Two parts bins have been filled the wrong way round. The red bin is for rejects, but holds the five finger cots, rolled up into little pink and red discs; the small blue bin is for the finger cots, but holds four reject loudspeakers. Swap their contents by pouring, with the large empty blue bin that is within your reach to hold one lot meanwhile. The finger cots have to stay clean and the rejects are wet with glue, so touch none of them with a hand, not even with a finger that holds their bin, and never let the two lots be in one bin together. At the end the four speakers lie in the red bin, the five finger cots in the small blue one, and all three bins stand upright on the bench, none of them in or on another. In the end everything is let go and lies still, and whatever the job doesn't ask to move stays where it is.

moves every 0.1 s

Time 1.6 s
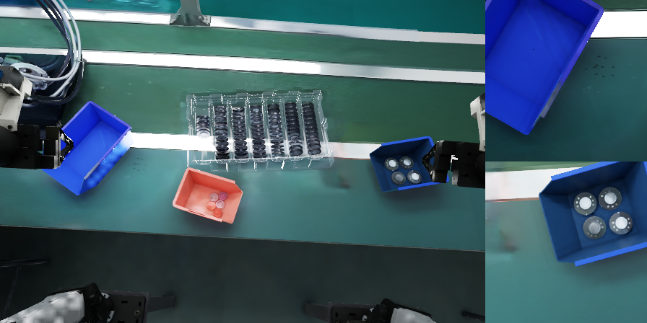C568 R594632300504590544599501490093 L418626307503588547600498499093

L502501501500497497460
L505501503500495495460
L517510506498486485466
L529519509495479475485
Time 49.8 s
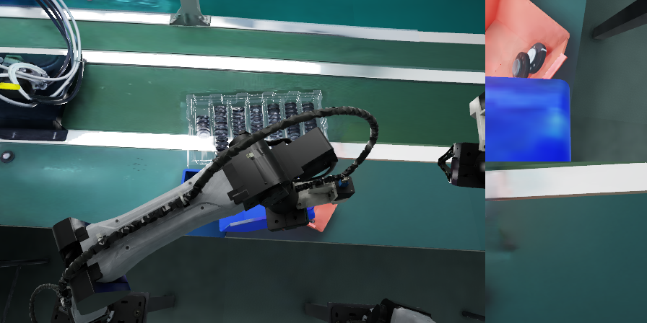C568 R594633300504590543600501490038 L527651283541591496515488402003

L482442518497495463498
L478441517501494460498
L479445514503495459498
L479455508504495460498
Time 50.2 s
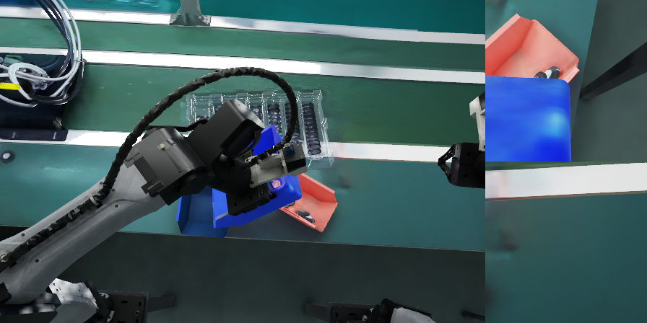C568 R594633300504590543600501490038 L514641289567574498519480404003

L478459506505495460498
L476461504506495461498
L475459503507495461498
L474458502509496461498
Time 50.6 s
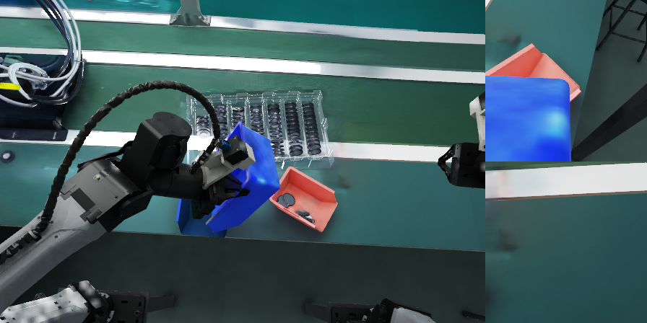C568 R594633300504590543600501490038 L502639290586550506522473406003

L473459501509497462498
L472461499510497463498
L471462497511498465498
L471464494512498467498
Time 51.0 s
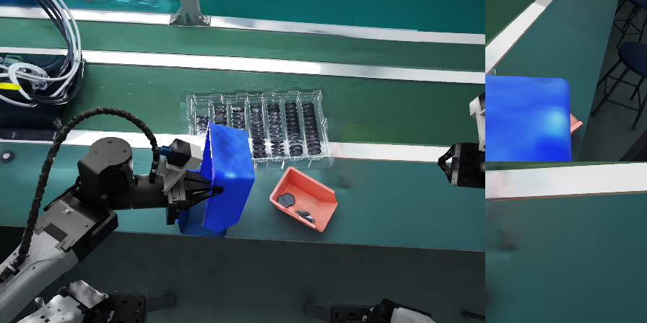C568 R594633300504590543600501490038 L490639290596523515523467408003

L471465493513498469498
L473468491513499472498
L474469490513499474498
L476471489513499477498
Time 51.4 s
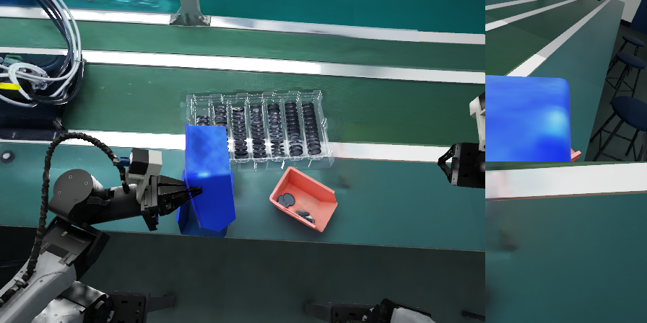C568 R594633300504590543600501490038 L481639290598499522520463409003

L477472487514499479498
L480478489512498482498
L482485492509498485498
L487488494506498489498
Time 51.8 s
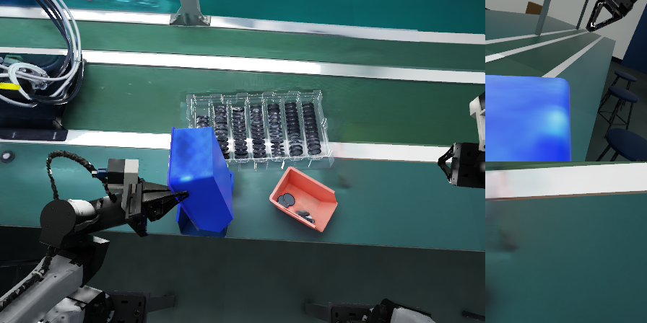C568 R594633300504590543600501490038 L476641288596485524517462409003

L490489496506498492498
L494486496507499494498
L495488498506499496498
L496489498504498497498
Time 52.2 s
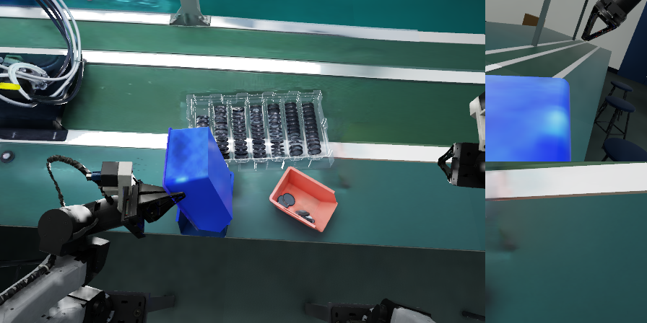C568 R594633300504590543600501490038 L475640288595481524515463408003

L496490499504498497498
L496491499503498498498
L497492500503498498498
L498497502501498499498
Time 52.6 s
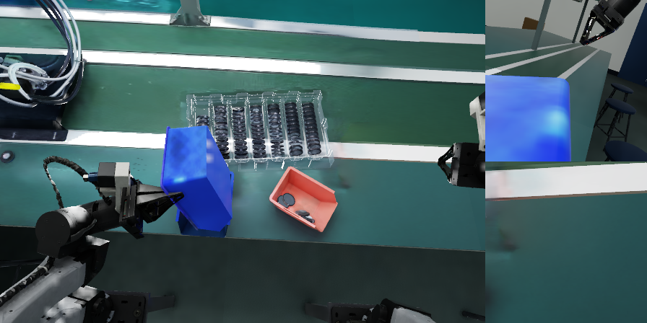C568 R594633300504590543600501490038 L474639287595480524515464408003

L500501503499498501498
L504506506496499505498
L507509508495499508498
L513506509496500511498
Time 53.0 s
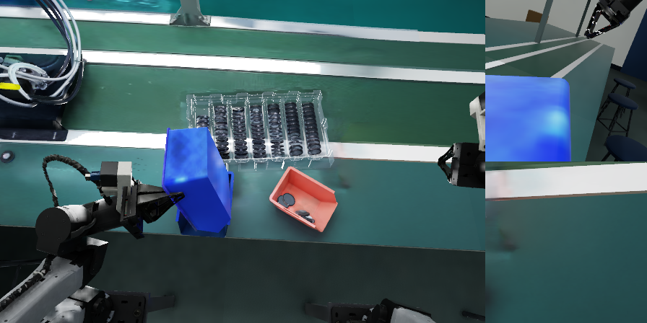C568 R594633300504590543600501490038 L475640288596484524517463409003

L517502508497501514498
L521501507498502516498
L522503507497502519498
L524509507496503522498
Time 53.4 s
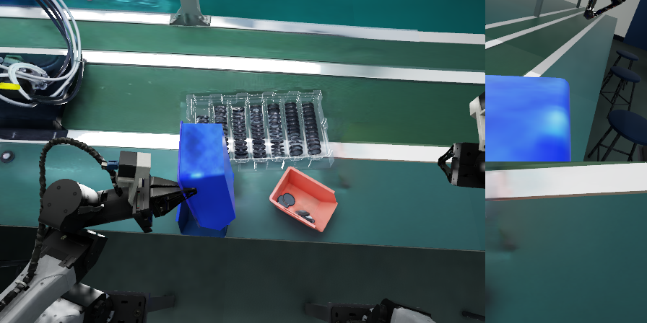C568 R594633300504590543600501490038 L480636289598495521518465408003

L525512505495503524498
L528515503495504528498
L530518502494505531498
L531519499495507535498
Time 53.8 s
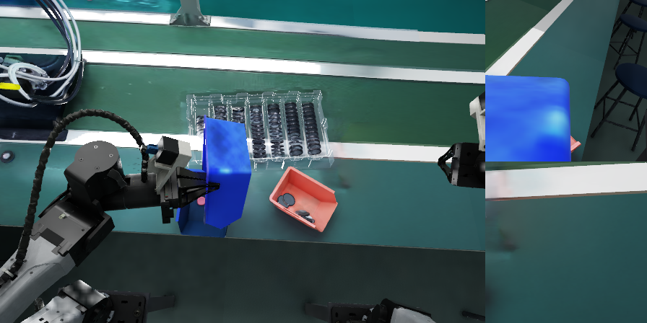C568 R594633300504590543600501490038 L492635291597521515522468408003

L531520496496508538498
L521522493498509541498
L509525492499509544498
L482529496500506547498
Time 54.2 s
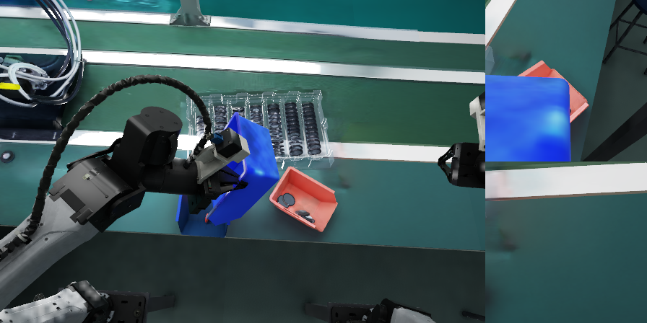C568 R594633300504590543600501490038 L502635292586550509523476406003

L462531500501503550498
L439534506500499552498
L426535511499496552498
L416537518496492550498
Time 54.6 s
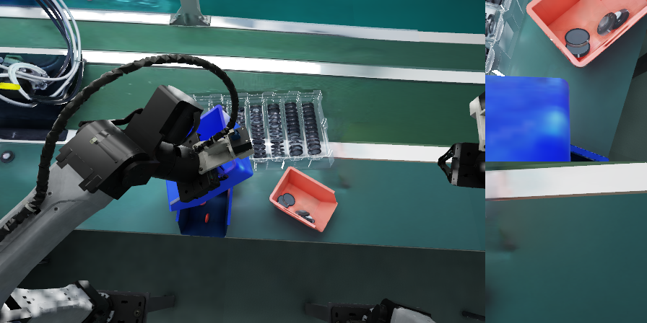C568 R594633300504590543600501490038 L491641298552584515534495406003

L410537523495489547498
L410535526493487541498
L412532526491485536498
L415528528491483529498
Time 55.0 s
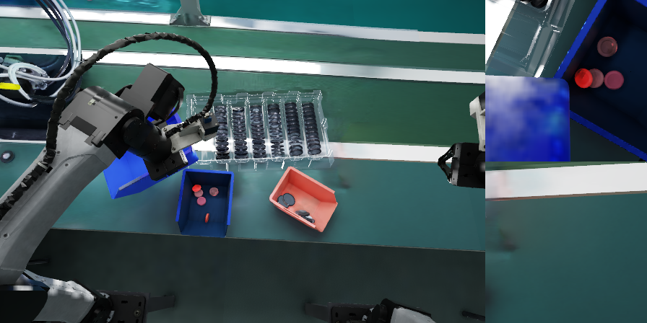C568 R594633300504590543600501490038 L467652311515597517550507414003

L419526530491482523498
L421524531492480516498
L424524533493478511498
L431528533495477507498
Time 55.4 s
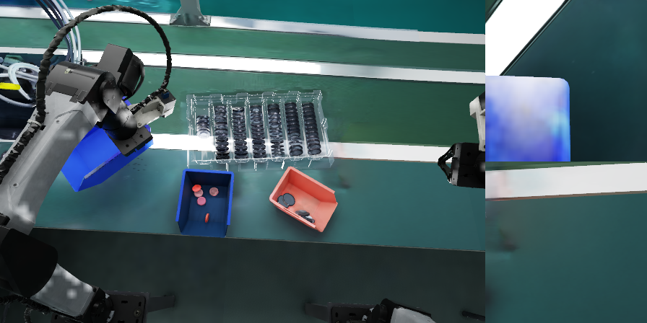C568 R594633300504590543600501490038 L443661325497599514570512430003

L438532534497476504498
L456538527497480503498
L470540522497484502498
L485538512497490501498
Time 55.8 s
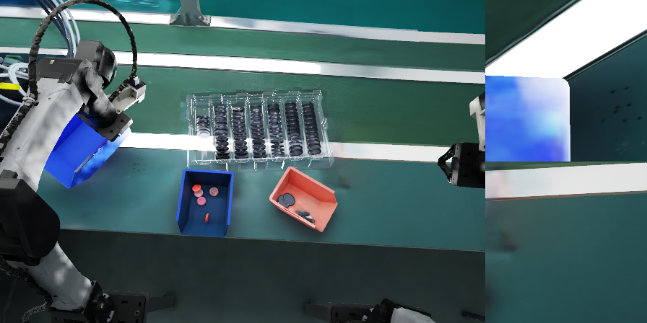C568 R594633300504590543600501490038 L429672337493599513583513446003

L493536504495494501498
L496532496494496501498
L497528493493497501498
L497521491493498501498
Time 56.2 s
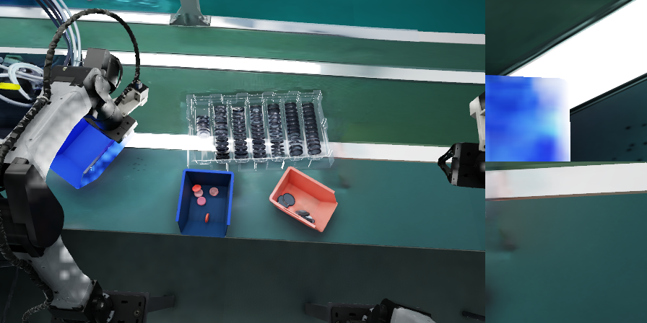C568 R594633300504590543600501490038 L429680339492599513584513448003

L497515490493498501498
L497511488493498501498
L497510486492498501498
L497510485492499501498
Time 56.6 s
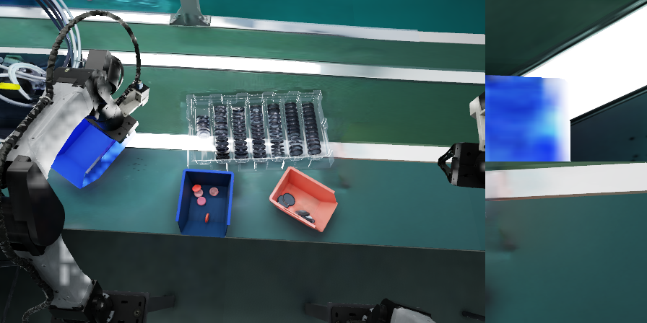C568 R594633300504590543600501490038 L429682340493599514585514448003

L497509486492499501498
L497509486492499501498
L497508486492499501498
L498507487493499501498
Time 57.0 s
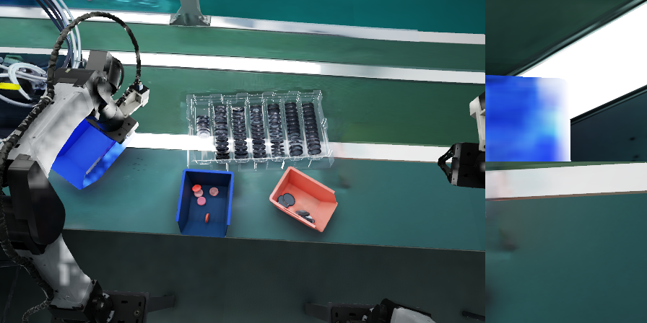C568 R594633300504590543600501490038 L428683339492599512585513448003

L498505489494499501498
L499503492496499501498
L499501495497500501498
L499500497
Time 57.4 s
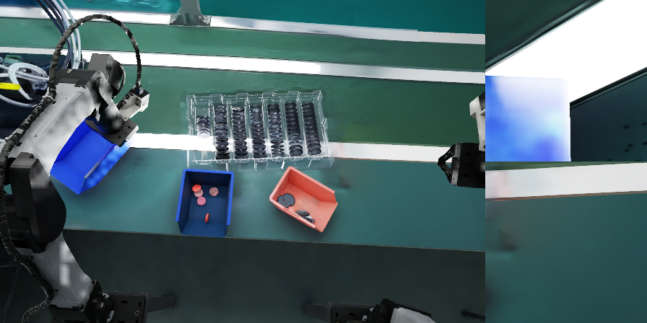C568 R594633300504590543600501490038 L428684337491599507585511449003

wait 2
L500499502
L500499502
L500499502
L500499502
L500499502
L500499502
L501499502
L500499502
L500499502
L501499502
L500498502
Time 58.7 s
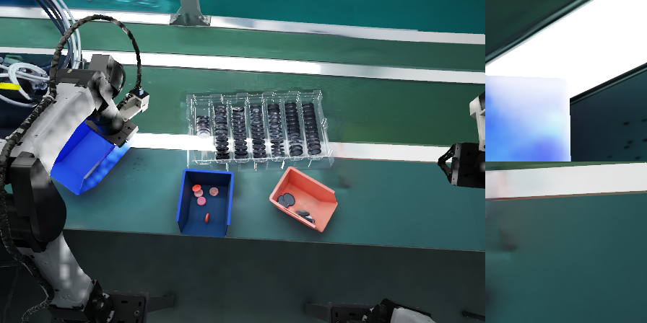C568 R594633300504590543600501490038 L428684337491599507585511448003

L500499501
hold
hold
hold
L500504500500500500537
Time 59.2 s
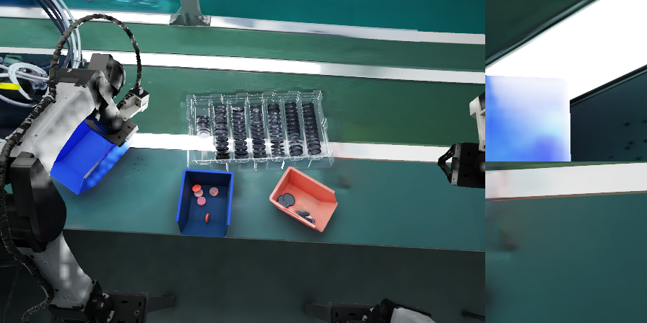C568 R594633300504590543600501490038 L428684337491599507585511449008

L500508500500500500537
L501508500500500500524
L502508499
L502508497
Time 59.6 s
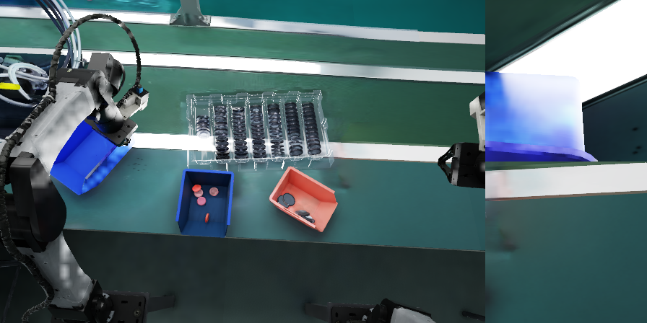C568 R594633300504590543600501490038 L427684338490599509585513449038

L502508496
L503507494
L503506492497500499500
L504494488495500499500
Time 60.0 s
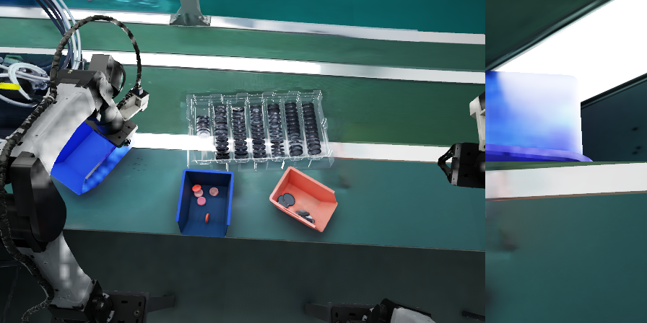C568 R594633300504590543600501490038 L427684337490599508585513449038

L504482485494500499500
L506459484493500499500
L507441485494500499500
L508432491498500499500
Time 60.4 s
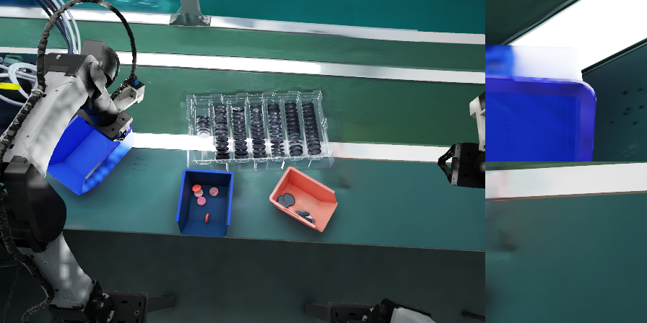C568 R594633300504590543600501490038 L427672337490599507585512449038

L508434491499500499500
L508454490498500499500
L507472490497499499500
L506494488494499499500
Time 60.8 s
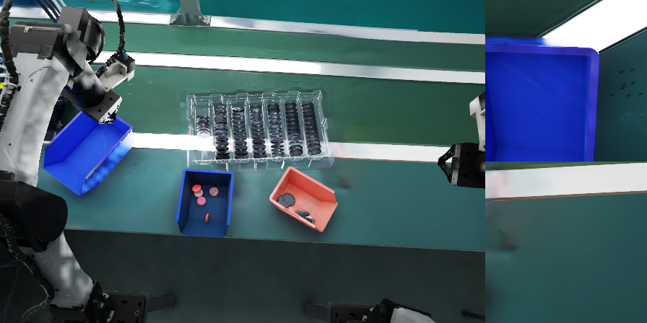C568 R594633300504590543600501490038 L428655338490599512585515449038

L505503490494499499500
L505504493496499499500
L505502495497499499500
L505501496
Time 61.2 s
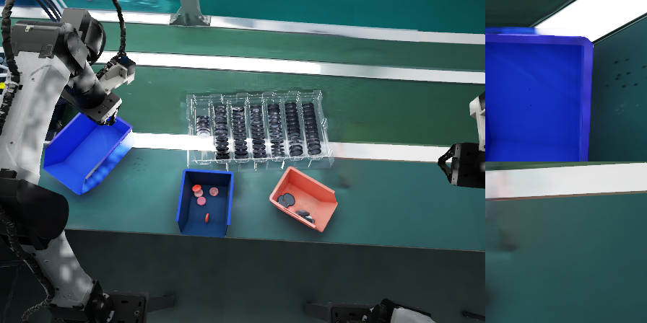C568 R594633300504590543600501490038 L428655337490599509585513448038

L505501496
L505501498
L504500499
L502500500
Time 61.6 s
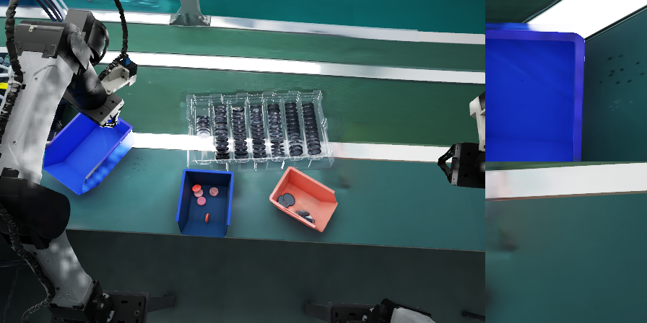C568 R594633300504590543600501490038 L429656336490599507585512449038

hold
hold
hold
hold
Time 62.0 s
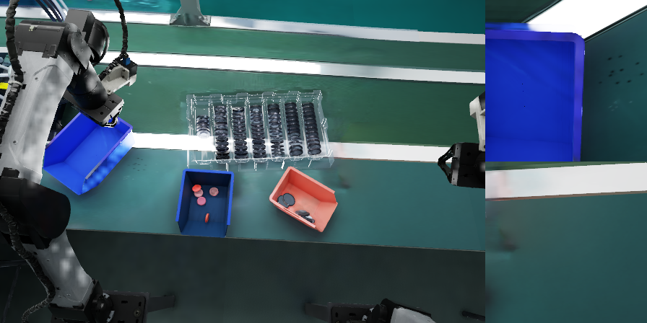C568 R594633300504590543600501490038 L429656336490599507585512449038

hold
hold
hold
hold
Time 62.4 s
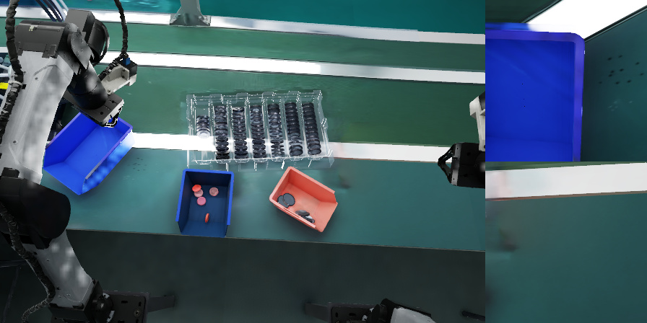C568 R594633300504590543600501490038 L429656336490599507585512449038

hold
hold
hold
hold
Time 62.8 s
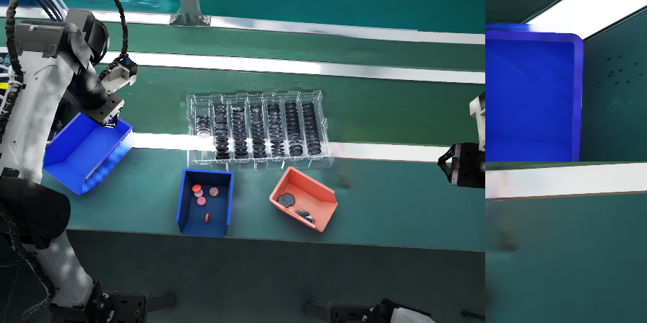C568 R594633300504590543600501490038 L429656336490599507585512449038

done
